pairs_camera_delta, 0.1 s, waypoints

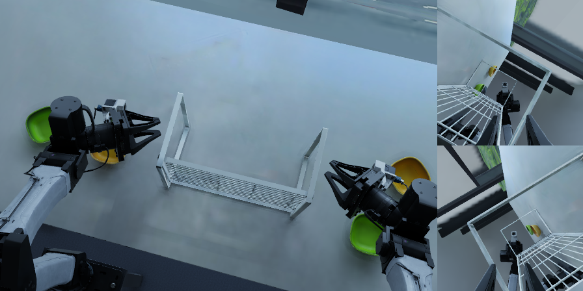R 243 54 899, -66 -58 47, -17 74 66, 32. L -140 -39 924, 93 -19 30, 6 -74 -67, 32. Camera 1057, 0 -32 -95

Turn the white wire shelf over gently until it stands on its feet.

R: position x=+5 y=-9 z=-23 rotation rx=+15.2 ry=+6.3 rz=+0.2 grip=+1 | L: position x=-3 y=-9 z=-18 rotation rx=+14.7 ry=-0.2 rz=-3.7 grip=+1
